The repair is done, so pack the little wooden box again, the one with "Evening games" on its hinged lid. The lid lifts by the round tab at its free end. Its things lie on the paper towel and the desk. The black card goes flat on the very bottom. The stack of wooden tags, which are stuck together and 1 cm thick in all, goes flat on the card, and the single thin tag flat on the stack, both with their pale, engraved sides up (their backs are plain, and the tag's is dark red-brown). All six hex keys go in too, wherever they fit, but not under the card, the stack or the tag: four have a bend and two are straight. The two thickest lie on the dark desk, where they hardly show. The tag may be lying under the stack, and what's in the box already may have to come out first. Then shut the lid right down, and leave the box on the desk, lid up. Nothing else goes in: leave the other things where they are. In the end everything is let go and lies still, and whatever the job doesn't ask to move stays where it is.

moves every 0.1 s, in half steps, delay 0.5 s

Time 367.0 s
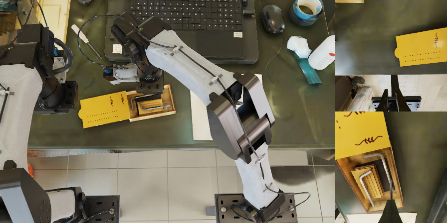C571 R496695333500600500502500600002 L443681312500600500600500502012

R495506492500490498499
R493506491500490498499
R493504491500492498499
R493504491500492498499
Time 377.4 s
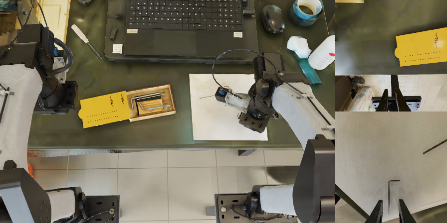C571 R564705313500600502545498589024 L443681312500600500600500502012

R499522488488502499500
R499520488488502499500
R501520488488502499500
R499520488488502499476
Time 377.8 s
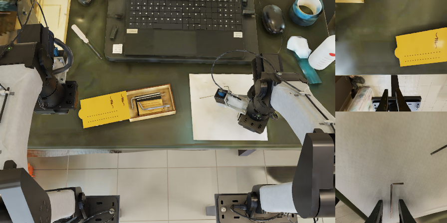C571 R564707313500600500545500589024 L443681312500600500600500502012

R499520488488502499476
R499522484486502499493
R499520484486502499500
R499520484486502499500
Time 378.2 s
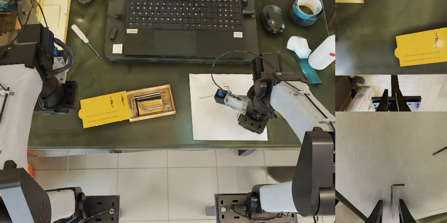C571 R564708312500600499545501589024 L443681312500600500600500502012

R499520484488502499500
R499520484488502499500
R499520484486502499500
R499520482486502499500
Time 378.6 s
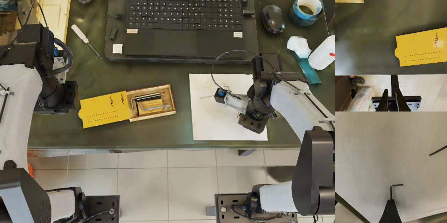C571 R564708313500600500545500589001 L443681312500600500600500502012

R499520484488502499500
R499520484488502499500
R499520484486502499500
R499520482486502499500
R499520484486502499500
R501510490492502499500
R500498498498502500500
R500482504504502498500
R499464510512502499500
R499448516518502499500
R499442516520502500500
R497440514512500499500
R493436514506498498500
R462428523504490498500
R433422533504484498500
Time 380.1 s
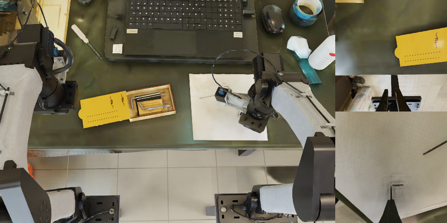C571 R564705314500600504545496589001 L443681312500600500600500502012

R417440536504478496500
R417464536500478496500
R422490526494478494500
R424496526493478491500
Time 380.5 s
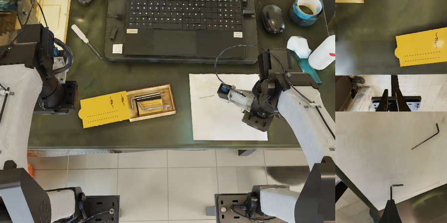C571 R563696314500600508544493590001 L443681312500600500600500502012

R422494528495476492500
R422494530495476492500
R422496528494476494500
R420496528494474494500
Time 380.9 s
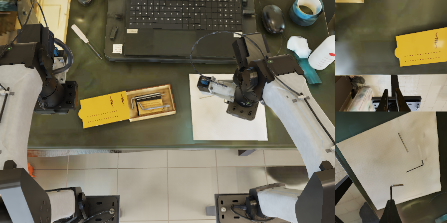C571 R549687318498599510529491595001 L443681312500600500600500502012

R420498526496474494500
R418498528496470494500
R416500526494468494500
R416500526494466494500
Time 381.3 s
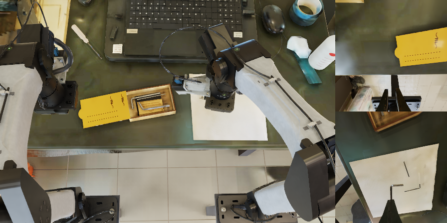C571 R535687321498600506514495599001 L443681312500600500600500502012

R414502526496466496500
R412502525498466496500
R414504522498466496500
R441506514498474496500
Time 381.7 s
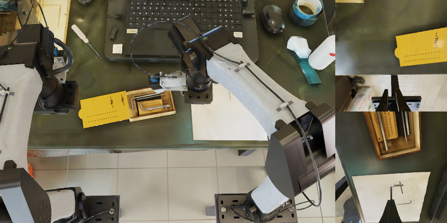C571 R522686325499600503500497600001 L443681312500600500600500502012

R455522511500478496500
R465532511498480496500
R463538509498480496500
R463536511500482496500
